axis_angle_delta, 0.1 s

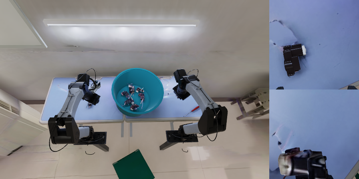R 250 -305 132, 13 -21 -97, -85 -53 0, 24. L 236 293 116, 17 -10 -98, -47 -88 1, 72. Camera -175 41 991, 49 -3 -87, -2 -100 2

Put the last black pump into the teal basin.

right position: 0.0 0.0 0.0; rotation: 0.47 -0.42 0.78 0.1; gripper: 0.0
left position: -0.3 2.1 -0.5; rotation: -0.48 -0.83 0.28 1.9; gripper: 7.2
